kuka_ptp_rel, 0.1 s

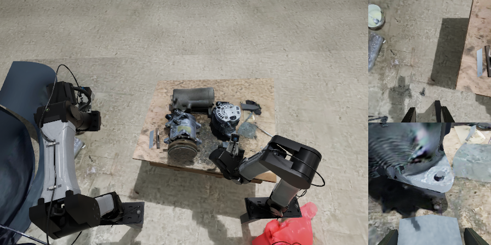R joints 52 101 21 24 51 49, 270 -177 13, 83 -20 -52, -24 -97 0, 69. L joints 15 72 78 -70 7 14, 279 364 248, 45 0 -89, -1 -100 0, 26. Camera -122 48 901, 51 -2 -86, -4 -100 0

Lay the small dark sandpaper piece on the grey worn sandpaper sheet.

R: GRIP(63.1)
L: GRIP(26.1)
